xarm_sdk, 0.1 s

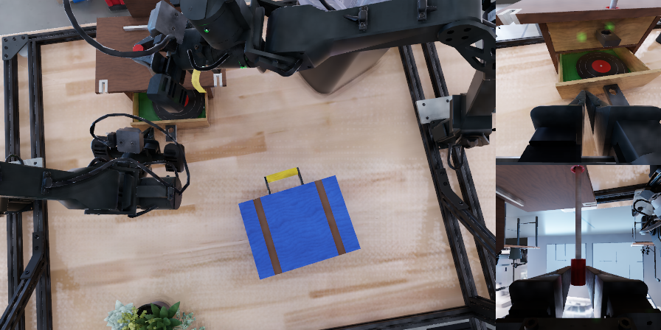R 166 124 231, 29 88 -37, -95 32 0, 17. L 97 175 35, 79 -20 -57, -25 -97 0, 0. Camera -121 -3 697, 17 -3 -98, -15 -99 0
right.set_servo_cartesian([165.7, 124.1, 231.5, 179.5, 68.2, -109.0])
right.set_gripper_position(176)
left.set_servo_cartesian([97.4, 174.7, 35.3, -179.6, -55.0, -14.8])
left.set_gripper_position(0)

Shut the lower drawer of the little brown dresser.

right.set_servo_cartesian([165.8, 124.0, 231.5, 179.5, 68.2, -109.0])
right.set_gripper_position(76)
left.set_servo_cartesian([133.9, 170.7, 37.3, -180.5, -55.2, -13.7])
left.set_gripper_position(5)
